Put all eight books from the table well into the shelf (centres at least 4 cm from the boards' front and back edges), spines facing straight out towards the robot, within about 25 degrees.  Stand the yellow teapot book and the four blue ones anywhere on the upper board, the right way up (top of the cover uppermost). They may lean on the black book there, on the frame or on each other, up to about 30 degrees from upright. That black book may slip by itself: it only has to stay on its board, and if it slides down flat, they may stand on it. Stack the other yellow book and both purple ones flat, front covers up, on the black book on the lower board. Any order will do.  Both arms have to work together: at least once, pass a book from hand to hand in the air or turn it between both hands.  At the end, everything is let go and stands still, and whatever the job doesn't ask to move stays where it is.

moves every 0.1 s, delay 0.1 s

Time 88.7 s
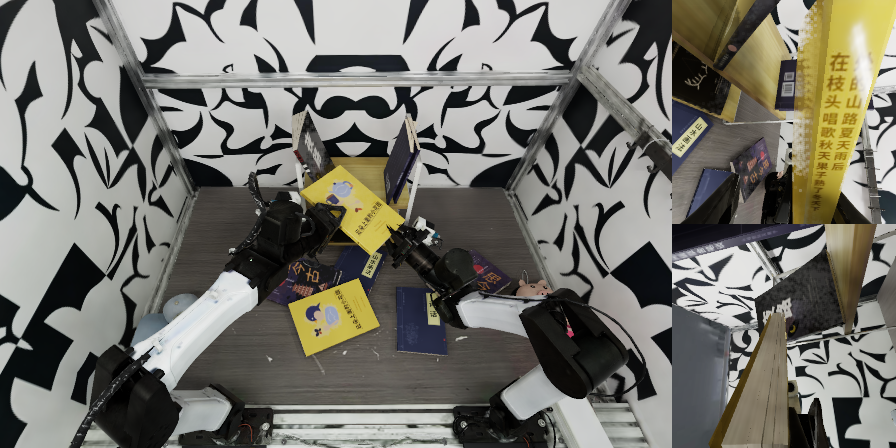C552 R526651370428477566465593494009 L503647370559533573540409509054

R509501508499505501492 L508484508504501497500
R508501507499505501492 L507485507504501497500
R506501505499504501492 L506485505503501498500
R504501504 L504486503503501498500
R504501503 L504486502503501498460
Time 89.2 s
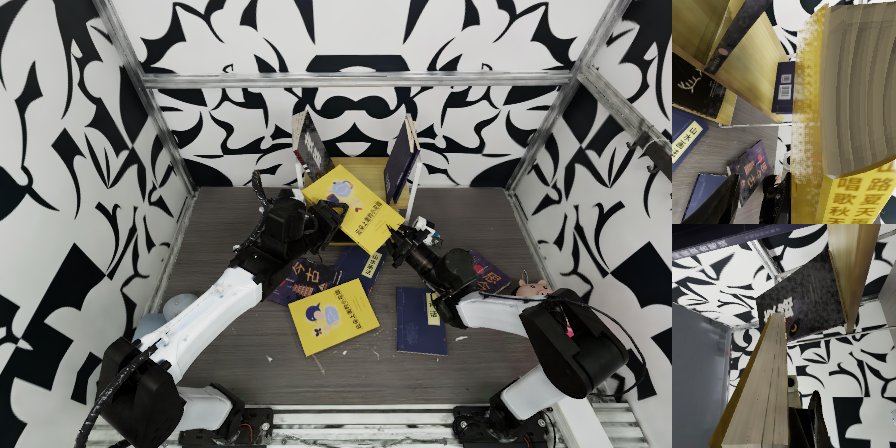C552 R527651371430476567464593495009 L504647373560532574539408508054

R503502502 L503487501502501498460
R502502502 L502488501502501498465
R502501502 L500497500500500500485
R502502502 L499501500499500501492
R501502502 L499502500499500502492
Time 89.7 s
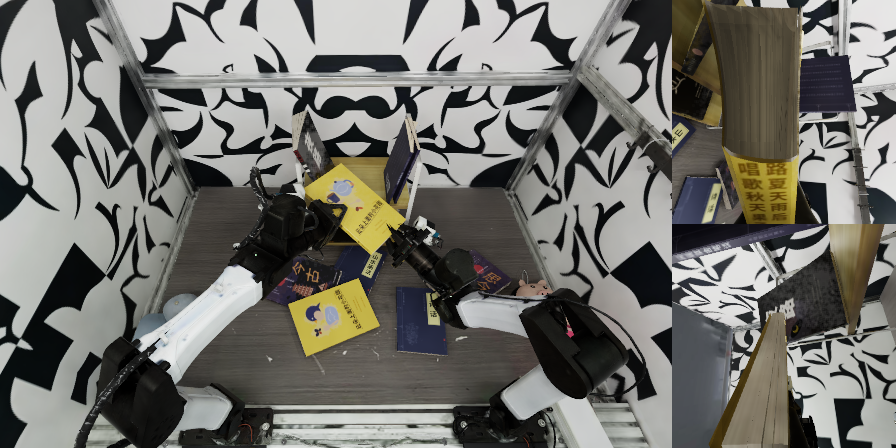C552 R527651371430476567464593495009 L506643373562528574536407505009

R501503502 L499502500499500502492
R501503501 L499503500
R501503501 L498503500
R501503501 L499502499
R501503501 L499503499
R501502501 L500502499
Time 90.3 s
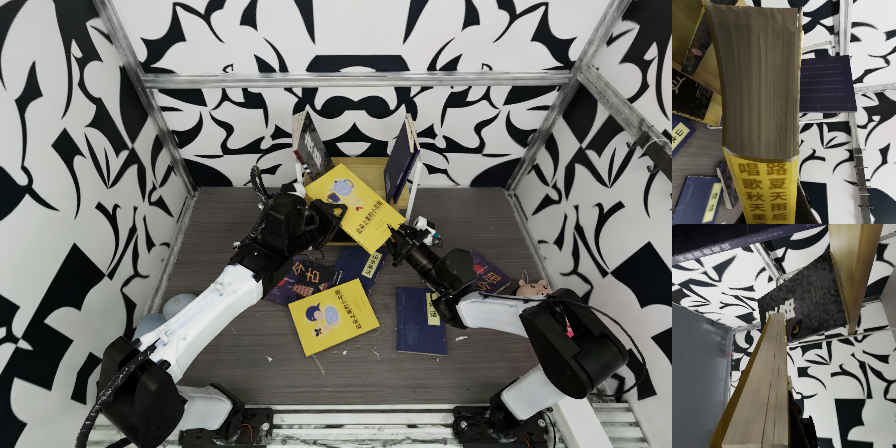C552 R527651371430476568463593495009 L506643373562529573537407505009

R501502501 L499502499
R501502501 L499503499
R501502501 L499503499
R501502501 L500503499
R501502501 L500503499
R501502501 L500503499
R501502501 L499502500
R501502501 L499502500
R501502501 L500502499
R501502501 L500502499
R501502501500500499526 L500502499
R501502501500500499526 L499502500
R501502501500500499520
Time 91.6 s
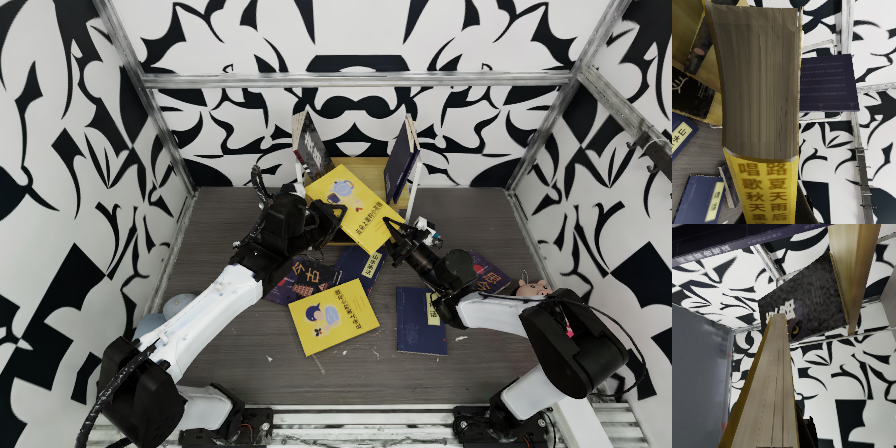C552 R528651372432476569463593496034 L505644372561532573540409506009

R498502499 L501495501502499497492
R498502499 L501495501501499497492
R498502499 L500495502501499497492
R502503495 L500495502501499497492
R506505491 L500495502501499497492
R516509481 L501495501501499497492
R522508470 L500492502502499497492
